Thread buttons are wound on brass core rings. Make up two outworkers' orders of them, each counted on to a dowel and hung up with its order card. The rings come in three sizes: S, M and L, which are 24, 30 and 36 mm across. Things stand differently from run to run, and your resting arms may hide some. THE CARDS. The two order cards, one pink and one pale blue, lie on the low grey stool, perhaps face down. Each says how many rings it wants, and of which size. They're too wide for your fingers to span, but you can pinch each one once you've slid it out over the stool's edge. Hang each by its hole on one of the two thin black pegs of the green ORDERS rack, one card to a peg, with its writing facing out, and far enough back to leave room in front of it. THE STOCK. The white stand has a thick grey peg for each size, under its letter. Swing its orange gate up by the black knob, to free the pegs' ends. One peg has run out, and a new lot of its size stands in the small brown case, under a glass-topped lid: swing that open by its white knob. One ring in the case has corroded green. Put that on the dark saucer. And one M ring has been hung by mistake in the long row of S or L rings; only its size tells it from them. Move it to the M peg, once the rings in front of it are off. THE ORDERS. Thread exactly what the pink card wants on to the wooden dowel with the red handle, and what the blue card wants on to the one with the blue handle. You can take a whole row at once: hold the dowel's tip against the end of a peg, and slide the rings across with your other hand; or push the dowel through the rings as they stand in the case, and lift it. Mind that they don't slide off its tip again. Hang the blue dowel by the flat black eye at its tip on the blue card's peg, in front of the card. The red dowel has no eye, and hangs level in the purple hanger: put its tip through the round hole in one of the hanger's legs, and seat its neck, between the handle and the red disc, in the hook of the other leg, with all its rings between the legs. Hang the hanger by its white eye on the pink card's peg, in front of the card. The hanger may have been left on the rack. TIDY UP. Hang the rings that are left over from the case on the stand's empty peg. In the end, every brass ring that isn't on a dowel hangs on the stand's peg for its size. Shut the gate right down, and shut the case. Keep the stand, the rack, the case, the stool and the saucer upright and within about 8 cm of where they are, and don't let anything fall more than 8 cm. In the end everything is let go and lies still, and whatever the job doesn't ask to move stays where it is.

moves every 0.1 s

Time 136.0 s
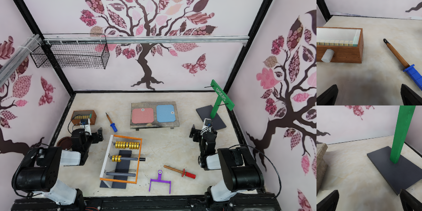C550 R564698378511529595599508486094 L405706377493545589600499509094

R492505500496493498467 L508505499496502493460
R484511499491486495467 L515509497493505486460
R477506502489479493481 L521505501493507479460
R474496505491476492500 L524495507495507476479
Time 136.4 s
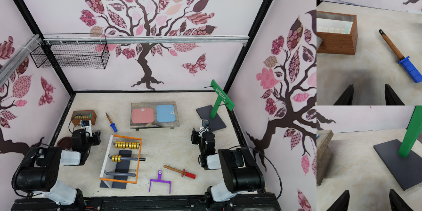C550 R560703377500538593600504498061 L408711375502552585599488505042

R472484510494473492500 L525485513497507474487
R470482510494472492500 L526480515498507474500
R470486507493471491500 L525480513498508473500
R470487505492470491500 L525481512497508473500
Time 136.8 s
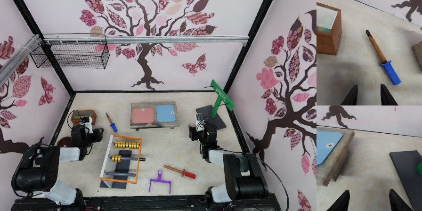C550 R552697381480543588597497523061 L415708378519553583594465501035

R471488504492470491500 L525482512497508473500
R472486503492471491500 L526483512496508473500
R473487502492471491500 L526486511495509473500
R474491501491471491500 L525487511495509473500
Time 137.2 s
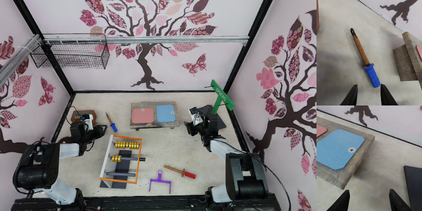C550 R544691384462550578587491548061 L422705381537550578582442497035

R475497500490471491500 L525485511495509473500
R476501498489471491500 L525484511496509473500
R477502496489471492500 L525481512497509473500
R477501495489471492500 L524478513498509473500
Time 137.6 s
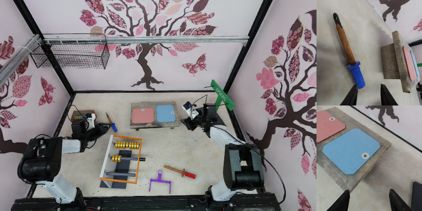C550 R538689388449559562571488570061 L428705382554545571565424499035

R478501495489471492500 L524476514500509474500
R479502494489471492500 L524474514500509474500
R481504492488471492500 L524474514501509474500
R480506490488470493500 L525473514501510473500
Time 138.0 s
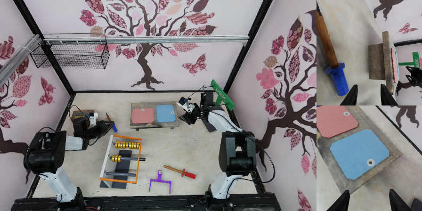C550 R534687392442568545550487586061 L434703385567533566544410501035

R480506492488470493500 L525474513500510473500
R481506495487470493500 L526475512500511473500
R482507497487470493500 L528476511500511474500
R484508495487470494500 L527477510500511474500
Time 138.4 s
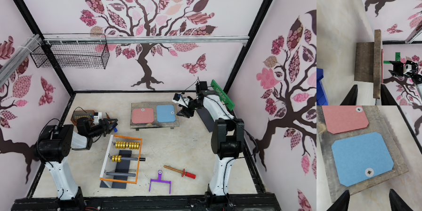C550 R530688400439575525525487596061 L440702388578518560519402505035

R488508485488478496500 L520478508502508481500
R492512480487481497500 L513480505504506488500
R495512478487484497500 L507481504505504494500
R496511486489486498500 L505485504505503497500
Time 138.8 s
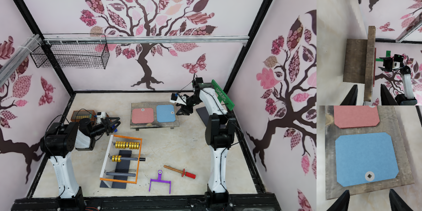C550 R529690401440579512507491599061 L443700389581509557507400506035

R497513486490488498500 L505491503504503498500
R498513484489489498500 L505495503503503499500
R498510484490491498500 L505496503503503499500
R498507488492493498500 L505495503504503500500
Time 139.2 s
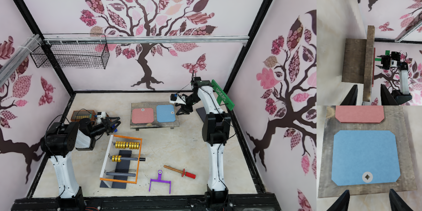C550 R529693403440580505498493600061 L443700389582509557506400506035

R498507488493495498500 L504494503504503500500
R497505489494497499500 L504494503504502500500
R497505488493497499500 L504494503504502500500
R497505487493498499500 L504494503504502500500
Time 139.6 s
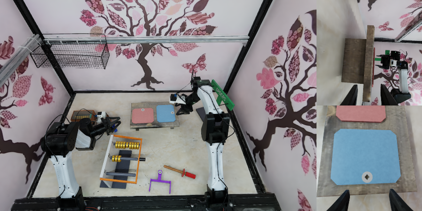C550 R529693403441580504496493600061 L444699390582508556506400505035

R497505487493498499500 L503494503504502500500
R498506486493498499500 L502496501
R498505486493498499500
R498505488493499499500
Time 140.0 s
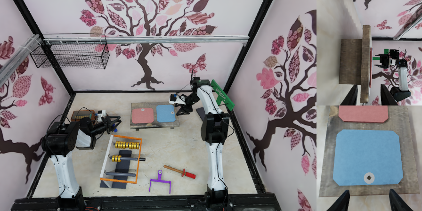C550 R528693402441581501495495600061 L444698390583506555506400502035

R499505491495499499500
R500503495497500500500
hold
hold
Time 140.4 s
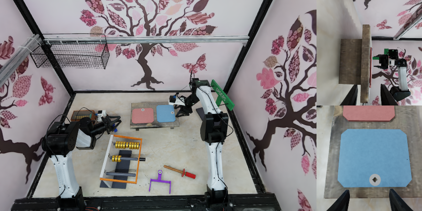C550 R528695400442581498495499600061 L444698390583506555506400502035

hold
R501502502
R501504505502500500500
R501509504
R501515504
R501516500500501500500
R502510499500501500500
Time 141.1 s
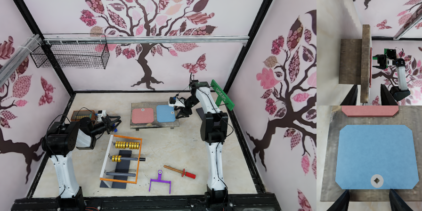C550 R528698399441581497494500600061 L444698390583506555506400502035

R500500500500500500500
hold
hold
hold
